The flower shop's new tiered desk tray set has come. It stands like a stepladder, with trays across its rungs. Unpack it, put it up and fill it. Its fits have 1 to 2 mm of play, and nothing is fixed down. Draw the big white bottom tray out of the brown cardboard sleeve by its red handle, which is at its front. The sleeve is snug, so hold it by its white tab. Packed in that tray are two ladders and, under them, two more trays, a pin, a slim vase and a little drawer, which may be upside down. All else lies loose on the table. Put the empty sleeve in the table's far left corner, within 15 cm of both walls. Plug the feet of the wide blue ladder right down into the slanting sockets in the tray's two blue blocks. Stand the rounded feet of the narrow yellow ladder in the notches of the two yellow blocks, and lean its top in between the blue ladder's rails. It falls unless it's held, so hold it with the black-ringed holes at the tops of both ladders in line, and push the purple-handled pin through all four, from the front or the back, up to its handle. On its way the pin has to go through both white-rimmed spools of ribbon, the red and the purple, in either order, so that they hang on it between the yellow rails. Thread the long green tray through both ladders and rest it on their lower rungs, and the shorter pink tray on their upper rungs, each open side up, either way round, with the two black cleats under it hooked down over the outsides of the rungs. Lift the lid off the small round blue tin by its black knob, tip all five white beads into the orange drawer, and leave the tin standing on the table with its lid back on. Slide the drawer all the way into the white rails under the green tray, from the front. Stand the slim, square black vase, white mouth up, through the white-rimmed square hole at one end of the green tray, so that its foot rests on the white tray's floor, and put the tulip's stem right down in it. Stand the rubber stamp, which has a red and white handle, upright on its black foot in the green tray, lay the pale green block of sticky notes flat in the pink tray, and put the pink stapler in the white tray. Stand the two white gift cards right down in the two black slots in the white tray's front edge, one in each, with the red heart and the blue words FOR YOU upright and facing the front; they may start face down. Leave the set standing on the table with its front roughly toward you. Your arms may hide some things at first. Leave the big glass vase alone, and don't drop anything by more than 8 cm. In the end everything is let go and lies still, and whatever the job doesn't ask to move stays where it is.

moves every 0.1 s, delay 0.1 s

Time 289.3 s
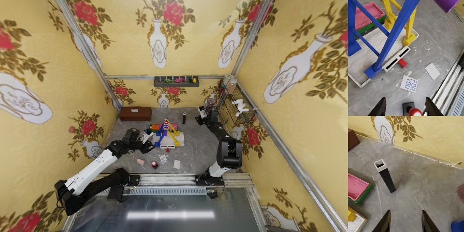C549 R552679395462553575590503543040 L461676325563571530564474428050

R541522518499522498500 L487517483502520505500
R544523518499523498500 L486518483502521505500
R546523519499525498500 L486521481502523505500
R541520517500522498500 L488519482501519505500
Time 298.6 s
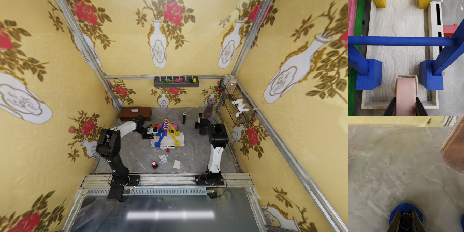C549 R562719409499559581600499502016 L455707359556583500504498400023

L512502507503500498490
L507500506
L506504507503500498490
L506508507503501498490
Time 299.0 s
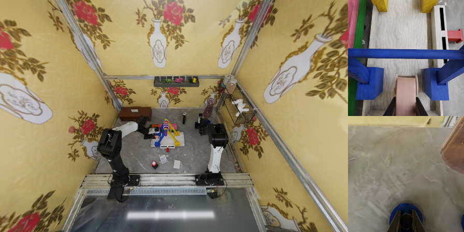C549 R562719409499559581600499502016 L456708359556583501505498400023

L506511506503501498490
L506511505503501498490
L505509504503501498490
L506506505503501498490
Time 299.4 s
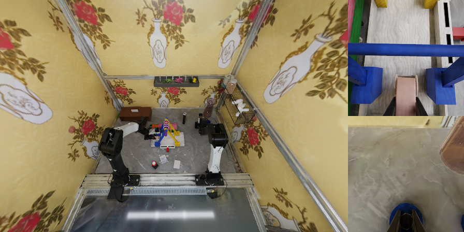C549 R562719410500558581600499500016 L456712359556583501505498400023

L505506505503501498490
L505507504503501498490
L505508502
L505506503
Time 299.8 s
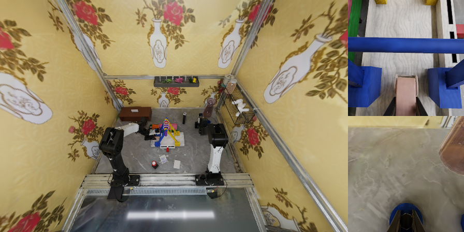C549 R562719410500558581600499500016 L456714359556583501505498400023

L505503504
L505500505502501498490
L505499504
L505499504
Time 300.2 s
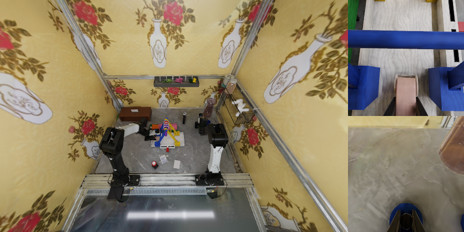C549 R562719410500558581600499500015 L456715359556583501505498400023

L505499504
L505498504
L504498504
L503498503
